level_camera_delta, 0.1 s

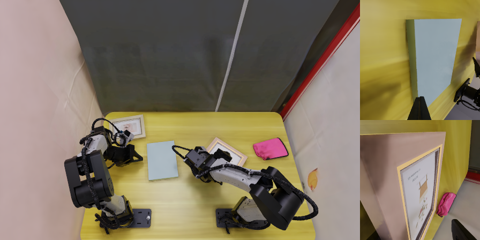R 186 911 332, 50 68 54, 41 -73 54, 70. L -174 914 340, 69 71 9, 71 -70 8, 0. Camera 966, 0 86 51, 100 0 0

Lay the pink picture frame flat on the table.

R499510503485498517518 L501503499498500499500
